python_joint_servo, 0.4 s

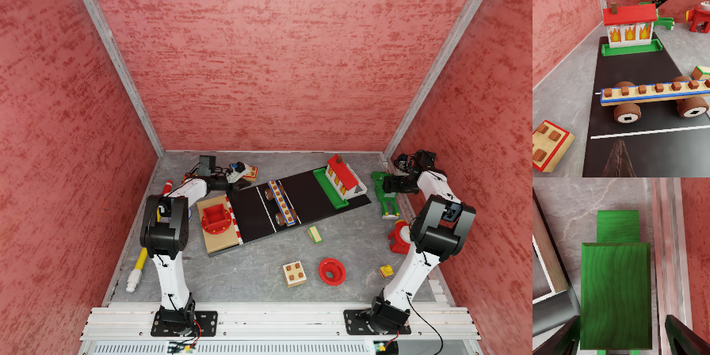R joints -24 119 95 -39 -10 -19, 473 -485 90, 48 -3 -87, -5 -100 1, 76. L joints -5 115 79 -12 57 47, 460 117 128, 28 -87 -41, -96 -28 -5, 0. Camera -119 58 886, 63 -1 -78, -1 -100 1
right.servo_j([-0.424, 2.077, 1.666, -0.687, -0.179, -0.336])
right.gripper.move(0.076)
left.servo_j([-0.090, 2.013, 1.376, -0.205, 0.992, 0.816])
left.gripper.move(0.000)

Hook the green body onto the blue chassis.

right.servo_j([-0.417, 2.088, 1.668, -0.664, -0.181, -0.316])
right.gripper.move(0.075)
